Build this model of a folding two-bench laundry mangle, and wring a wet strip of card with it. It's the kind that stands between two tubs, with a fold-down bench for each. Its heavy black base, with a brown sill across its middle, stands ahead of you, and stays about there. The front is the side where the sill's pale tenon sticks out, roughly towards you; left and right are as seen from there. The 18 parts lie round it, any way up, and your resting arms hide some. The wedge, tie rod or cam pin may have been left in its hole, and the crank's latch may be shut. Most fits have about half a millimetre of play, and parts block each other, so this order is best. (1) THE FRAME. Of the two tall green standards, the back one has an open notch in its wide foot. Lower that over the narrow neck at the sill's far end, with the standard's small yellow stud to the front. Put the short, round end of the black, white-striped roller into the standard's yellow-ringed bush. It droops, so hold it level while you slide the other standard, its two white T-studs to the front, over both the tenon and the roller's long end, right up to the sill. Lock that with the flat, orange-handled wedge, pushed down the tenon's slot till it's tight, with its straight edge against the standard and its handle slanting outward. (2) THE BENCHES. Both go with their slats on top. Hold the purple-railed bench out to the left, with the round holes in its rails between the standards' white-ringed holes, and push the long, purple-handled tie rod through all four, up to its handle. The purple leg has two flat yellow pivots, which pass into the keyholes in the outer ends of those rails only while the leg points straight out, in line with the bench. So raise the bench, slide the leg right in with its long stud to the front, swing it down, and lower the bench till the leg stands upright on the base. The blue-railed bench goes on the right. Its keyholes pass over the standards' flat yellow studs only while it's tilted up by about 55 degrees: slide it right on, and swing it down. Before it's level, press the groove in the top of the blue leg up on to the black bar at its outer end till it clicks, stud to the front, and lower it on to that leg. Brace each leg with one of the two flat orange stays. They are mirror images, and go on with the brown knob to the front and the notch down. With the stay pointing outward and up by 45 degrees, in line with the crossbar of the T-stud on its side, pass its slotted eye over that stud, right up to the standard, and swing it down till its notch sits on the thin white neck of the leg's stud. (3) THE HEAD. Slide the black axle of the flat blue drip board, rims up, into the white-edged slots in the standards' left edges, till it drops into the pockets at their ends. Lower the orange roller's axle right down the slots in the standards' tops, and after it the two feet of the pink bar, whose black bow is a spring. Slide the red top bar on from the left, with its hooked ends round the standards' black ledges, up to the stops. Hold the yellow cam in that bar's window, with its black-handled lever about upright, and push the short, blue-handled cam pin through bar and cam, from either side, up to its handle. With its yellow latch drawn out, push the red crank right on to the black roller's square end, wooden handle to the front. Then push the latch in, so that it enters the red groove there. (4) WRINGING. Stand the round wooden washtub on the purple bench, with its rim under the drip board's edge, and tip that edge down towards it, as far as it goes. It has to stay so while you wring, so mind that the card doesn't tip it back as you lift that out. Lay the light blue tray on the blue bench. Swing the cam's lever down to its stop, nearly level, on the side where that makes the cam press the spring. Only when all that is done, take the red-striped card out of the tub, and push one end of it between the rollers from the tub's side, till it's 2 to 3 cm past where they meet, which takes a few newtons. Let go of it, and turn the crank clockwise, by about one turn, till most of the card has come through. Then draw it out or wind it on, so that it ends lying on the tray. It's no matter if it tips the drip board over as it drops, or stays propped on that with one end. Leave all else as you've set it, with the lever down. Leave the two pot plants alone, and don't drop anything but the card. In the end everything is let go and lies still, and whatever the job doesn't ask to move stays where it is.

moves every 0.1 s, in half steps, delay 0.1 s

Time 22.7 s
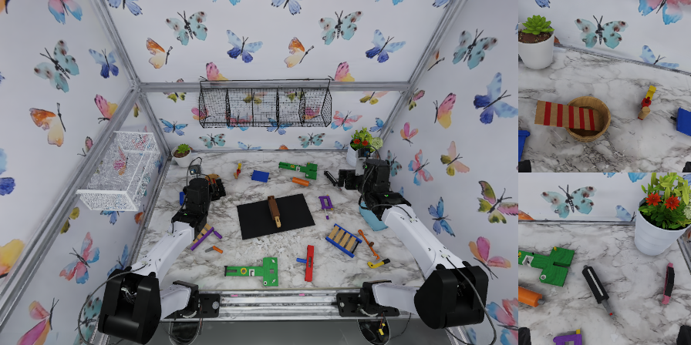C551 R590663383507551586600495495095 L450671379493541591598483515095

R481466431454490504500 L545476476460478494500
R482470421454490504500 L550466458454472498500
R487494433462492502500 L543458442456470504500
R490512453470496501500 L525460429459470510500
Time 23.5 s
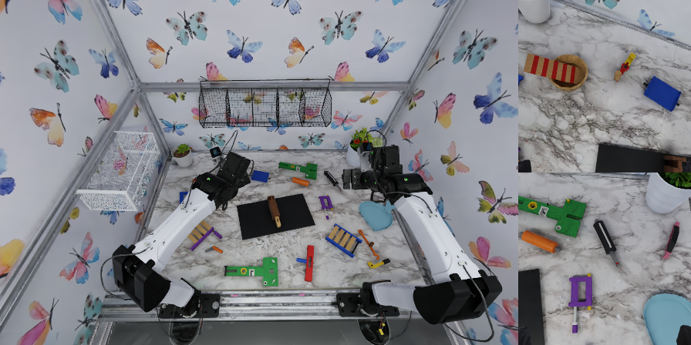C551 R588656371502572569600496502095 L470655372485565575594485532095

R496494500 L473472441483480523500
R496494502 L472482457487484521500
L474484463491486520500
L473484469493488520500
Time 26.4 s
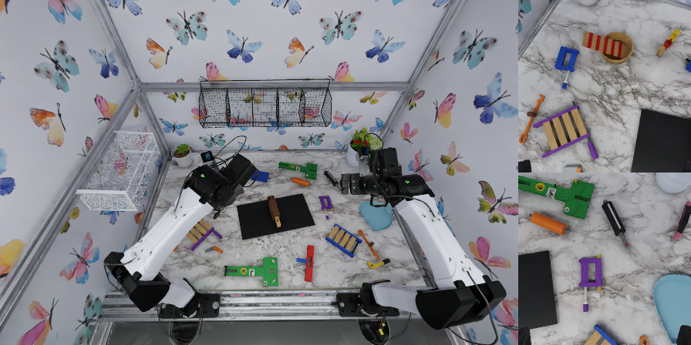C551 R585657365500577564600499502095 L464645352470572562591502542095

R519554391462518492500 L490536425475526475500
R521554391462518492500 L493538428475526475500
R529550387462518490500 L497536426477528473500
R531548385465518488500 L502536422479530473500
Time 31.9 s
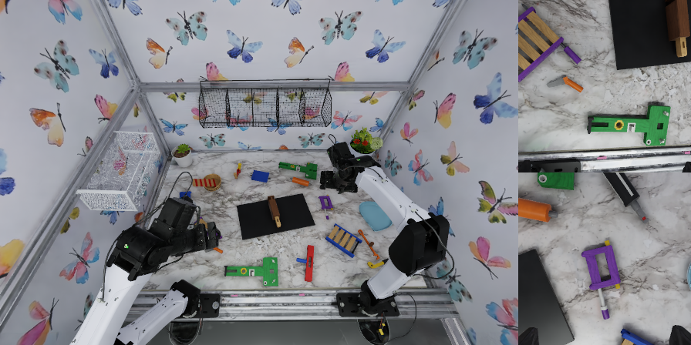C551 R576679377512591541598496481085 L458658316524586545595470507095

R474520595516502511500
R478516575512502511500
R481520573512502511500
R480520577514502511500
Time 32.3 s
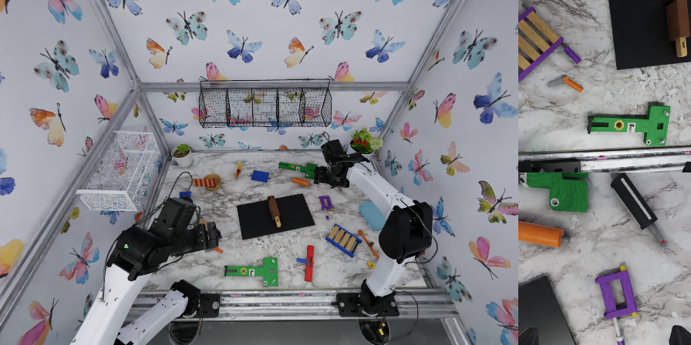C551 R572684387511590543598498480085 L458658316524586545595470507095

R478528591516504511500
R483522573514502509500
R485530571512502509500
R485530573514502509500
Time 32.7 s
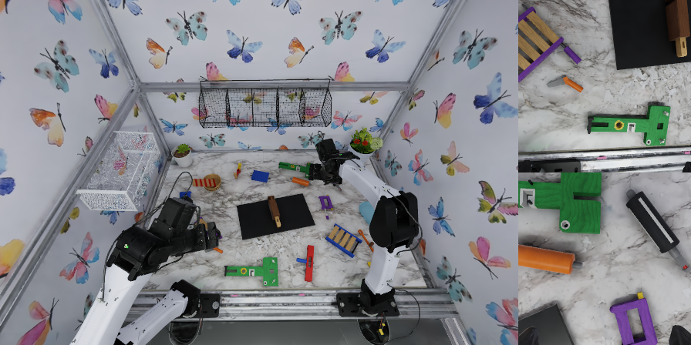C551 R570691396510589545598500479085 L458658316524586545595470507095

R482540585514502511500
R487532565512502509500
R489536562510502508500
R489530562510502508500
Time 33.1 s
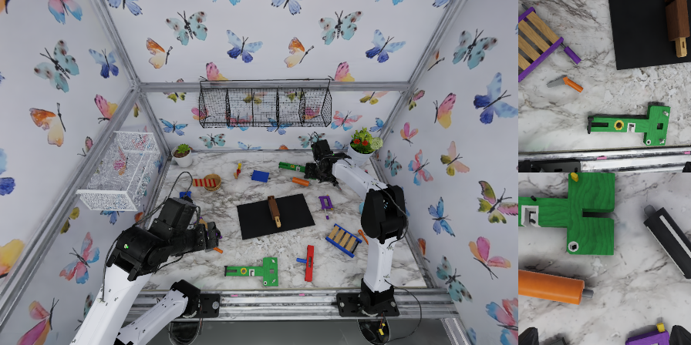C551 R567698404509588547598502478085 L458657316524586545595470507095

R487532565512502509500
R489536560510502508500
R494524542508502508500
R498516538508502508500
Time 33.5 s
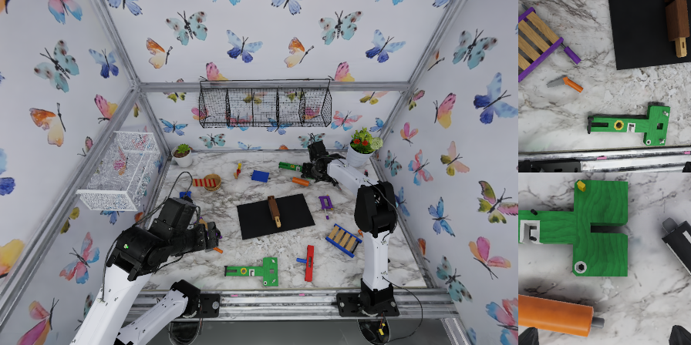C551 R566705410508587548597503478085 L458657316524586545595470507095

R500510536508502506500
R500512536508500506500
R500516532506500506500
R503516528506500504500
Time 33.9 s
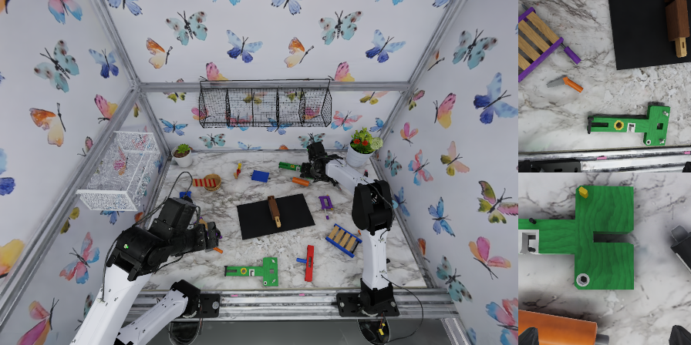C551 R565708413508587549597504477085 L458657316524586545595470507095

R503514528506500504500
R501512530506500504500
R501512530506500504500
R503508526506500504500
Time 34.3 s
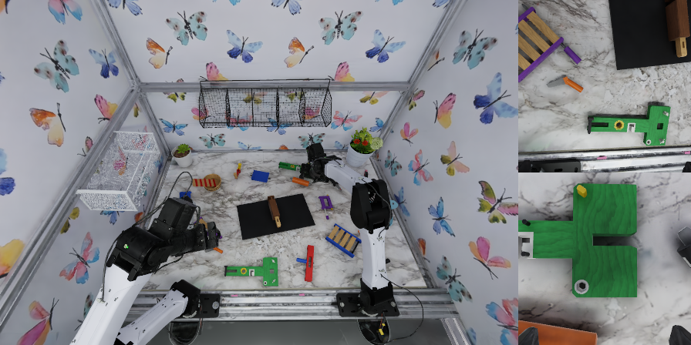C551 R565711414508587549597504477085 L458657316524586545595470507095

R503504522504500504500
R503500520504500504500
R503500520504500504500
R503502514
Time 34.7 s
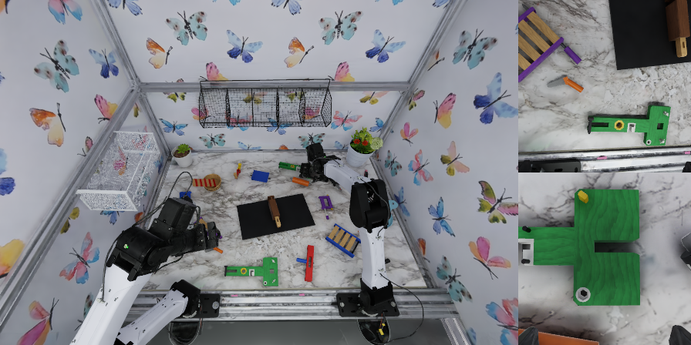C551 R565711415508587549597505477085 L458657316524586545595470507095

R503504514
R503504512
R500500510
R498498506
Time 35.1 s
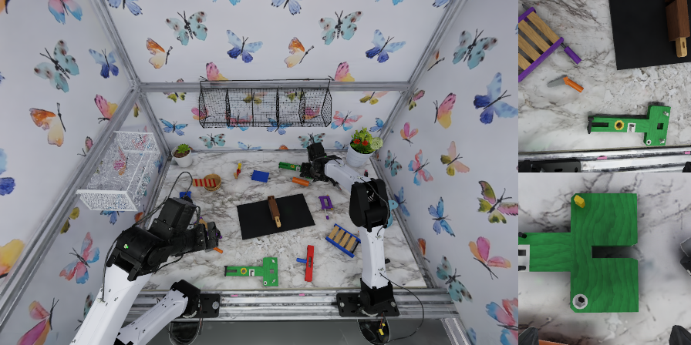C551 R566712416507587549597506476085 L458657316524586545595470507095

R496496504
R498496502
hold
hold
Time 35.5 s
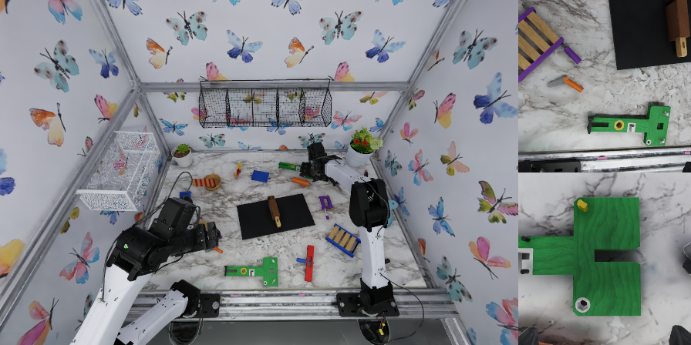C551 R566712417506586550597507477085 L458657316524586545595470507095

hold
R502514510
R505530518
R507542524
R509550522
R507540518
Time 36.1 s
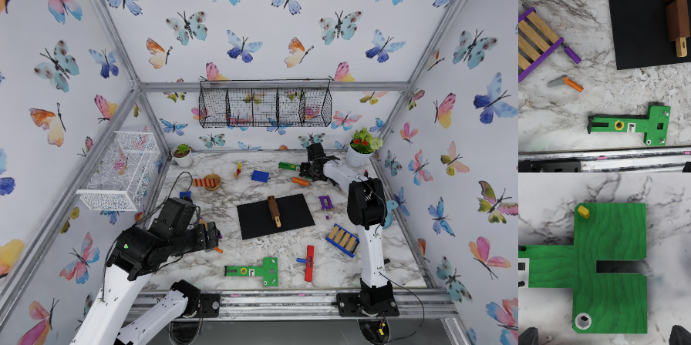C551 R566716420506586550597507477085 L458657316524586545595470507095

R503524518
R501510512
R502502508
R504502502502500500490
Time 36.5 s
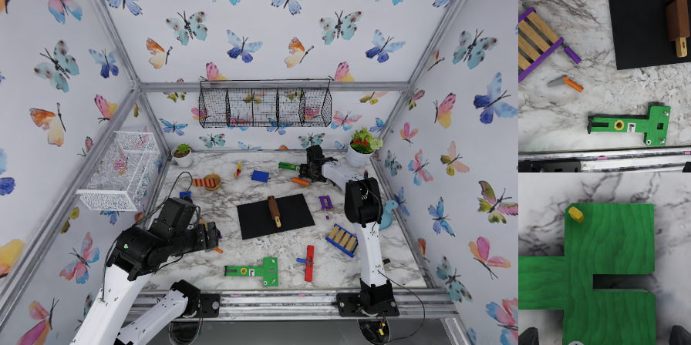C551 R566720422506586550597506477085 L458657316524586545595470507095

R504502500502500500490
R504504500500500500495
R504506496
R504506494
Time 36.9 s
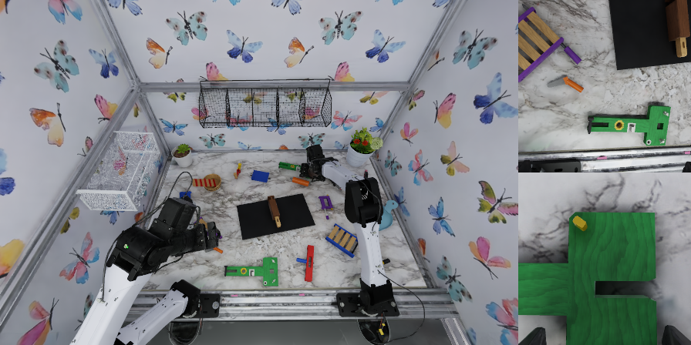C551 R566719423506585552597507477076 L458657316524586545595470507095

R502506494
R500506494498500500491
R500506494498500500491
R500504494498500500495
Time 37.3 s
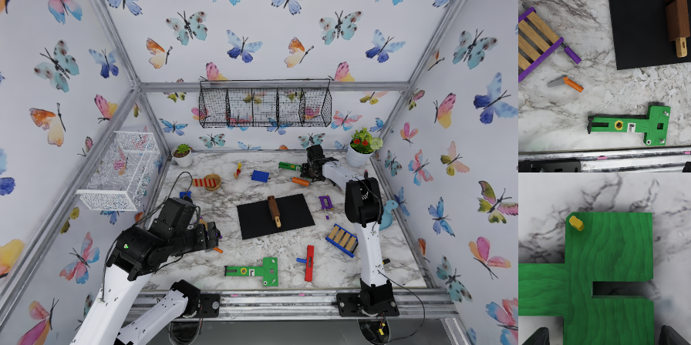C551 R567720423506586551597507477070 L458657316524586545595470507095

hold
hold
hold
R500498500500500500460
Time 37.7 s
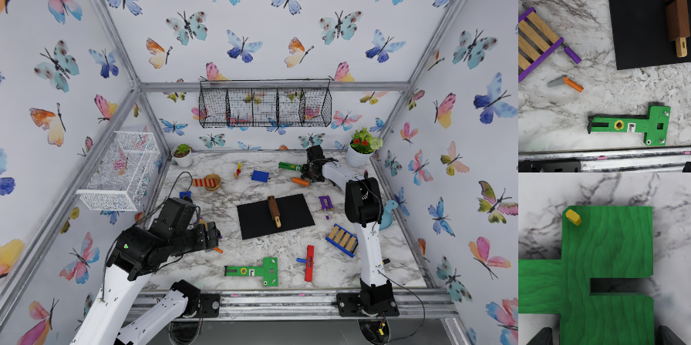C551 R567720422506586551597507477067 L458657316524586545595470507095

R500498500500500500460
R500498500500500500460
R500498500500500500460
R500498500500500500460
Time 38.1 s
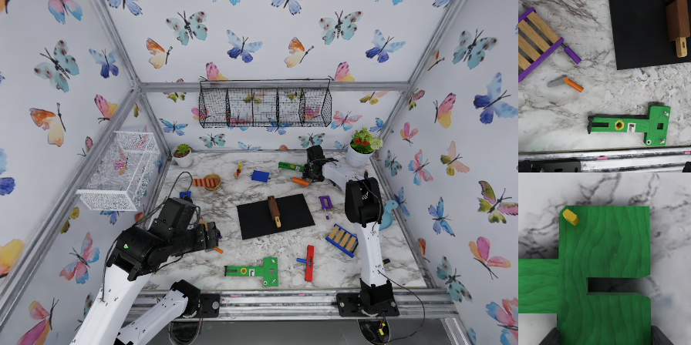C551 R567720422506586551597507477055 L458657316524586545595470507095

R500488500
R500478500
R500466500
R500452498
R500434500
R500418502
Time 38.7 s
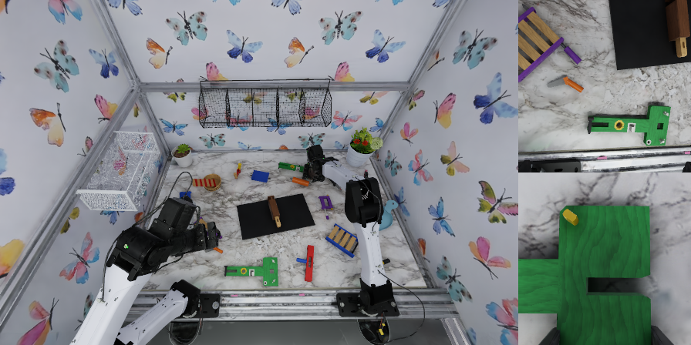C551 R567720422506587549597506477055 L458657316524586545595470507095

R500422508506502500490
R497430512510502502490
R497438512512502503490
R497442514512502503490
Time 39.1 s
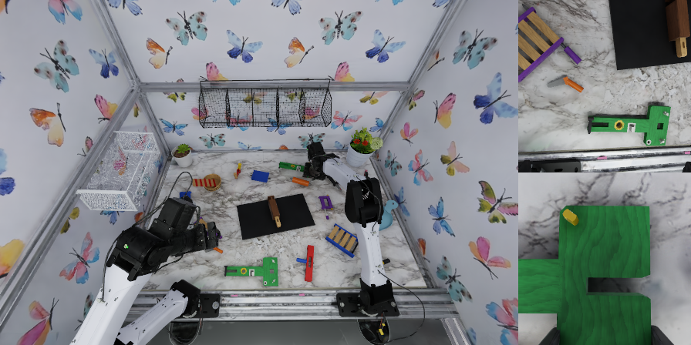C551 R567717420507589546597504477055 L458657316524586545595470507095

R497442516514502503490
R497440516514502503490
R497442518514502503490
R497452516512502503490
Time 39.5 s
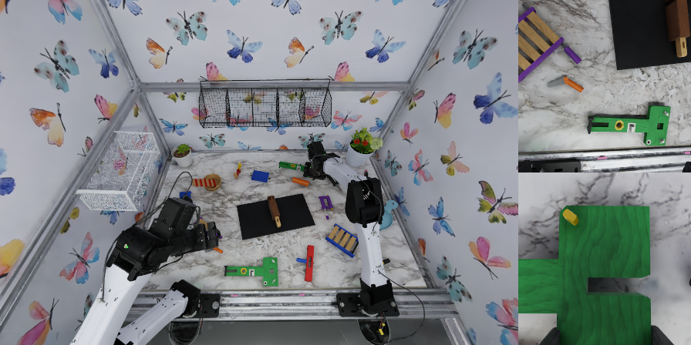C551 R567714420506588547597505477055 L458657316524586545595470507095

R498474510508502500490
hold
R502514500
R504516500
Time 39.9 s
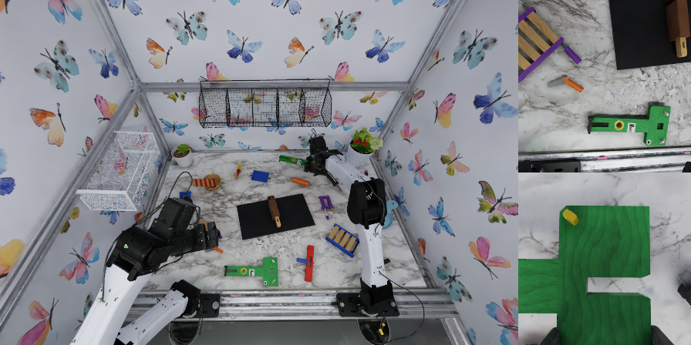C551 R567708422506586551597508477055 L458657316524586545595470507095

R504514500
R502516500
R500514500
R500514498
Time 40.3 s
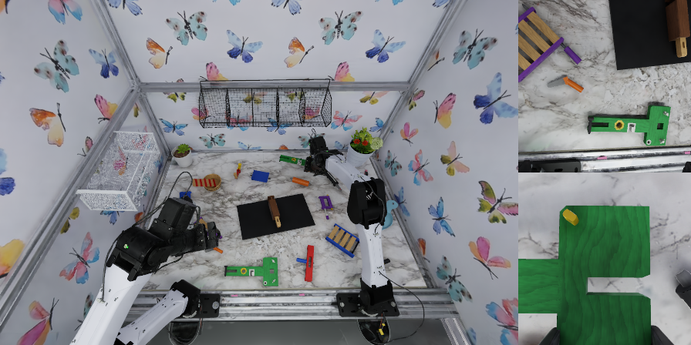C551 R567708422506585552597507476055 L458657316524586545595470507095

R500514498
R500514498
R500516498
R500516496
R500516496
R500514496
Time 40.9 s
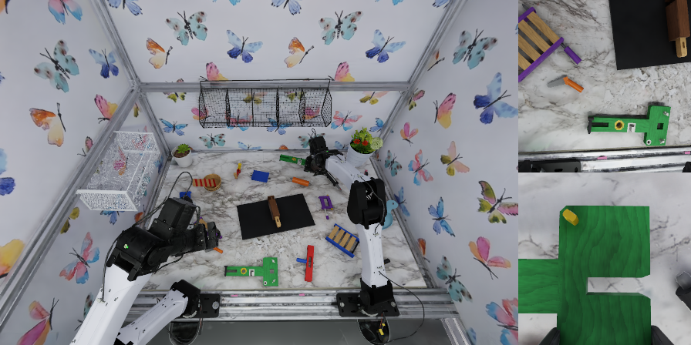C551 R567708423506585552597507476055 L458657316524586545595470507095

R500512498
R500508498
R500504498
hold
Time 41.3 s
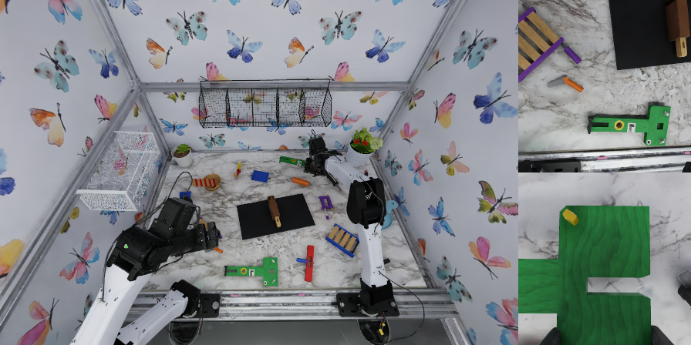C551 R567710422507586551597507476055 L458657316524586545595470507095

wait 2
R474486505512502503490 L507492514496488494500
R445472509522504503490 L513484529495476486500
R447466510524504503490 L513484527495474486500
R430444507528502505490 L516484533495474484465
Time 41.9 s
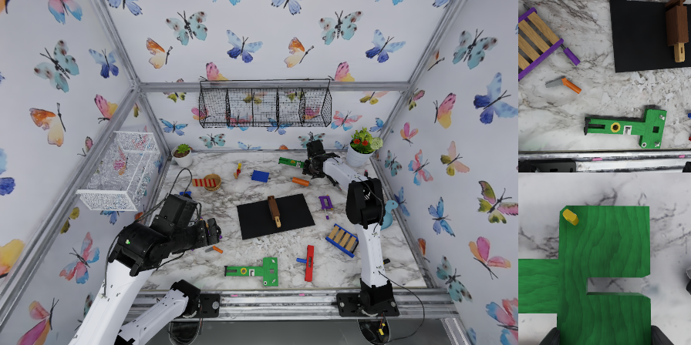C551 R564713422508585552597506475055 L459656318523586545594468513095

R426428503532502508490 L522478537495474484465
R424416496536504510490 L526472547495470482482
R438410501534502510490 L522480539495476484500
R436402499535502512490 L522484539495476484500
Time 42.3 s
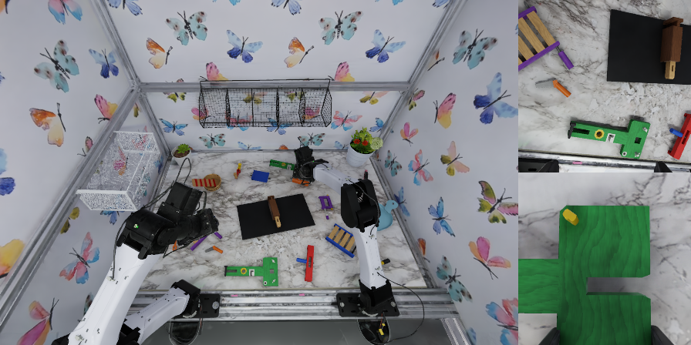C551 R553714419507581558597508477055 L461654324522587544590464526060

R434402497535504514490 L522484539495474482500
R429406487535504516490 L526478547495470480500
R442414491531502513490 L522482537497476484500
R439412485531502515490 L524486539495476484500
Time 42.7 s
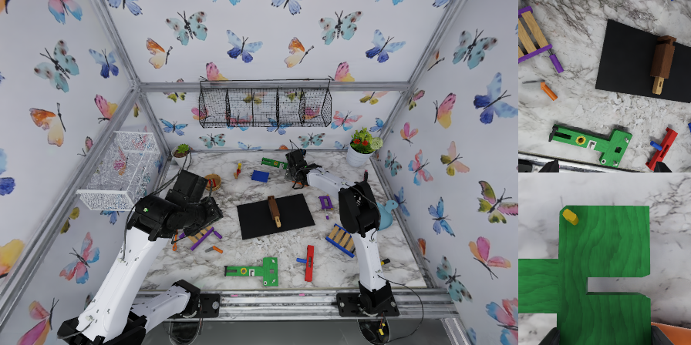C551 R542709415503576565597514479055 L464652330521587544584461538060

R439410483533502518490 L526488543495474482500
R433406475535504520490 L528482549495472480500
R445410483531504517490 L522486539497476484500
R441408479533502520490 L522490539495476484500
